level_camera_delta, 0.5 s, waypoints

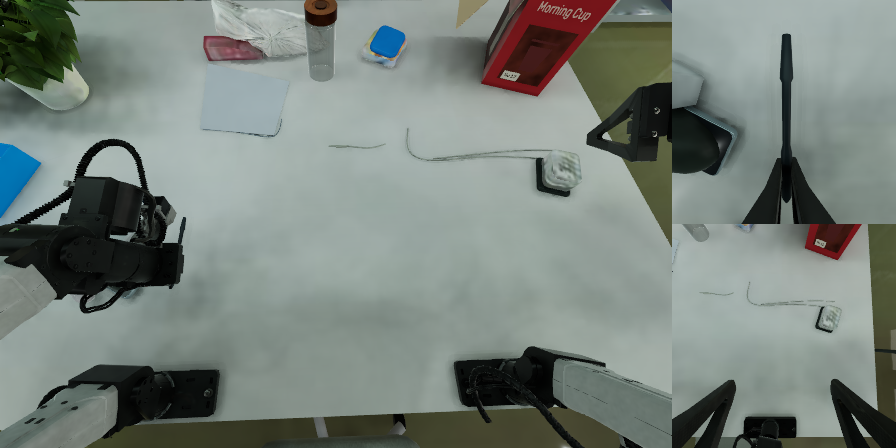R 354 242 222, -1 86 51, 100 -2 5, 94. L -298 507 133, -4 98 20, 100 3 5, 9. Camera 559, 1 91 41, 100 -1 0

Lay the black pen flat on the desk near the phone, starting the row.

R500500500 L508531503500501497491
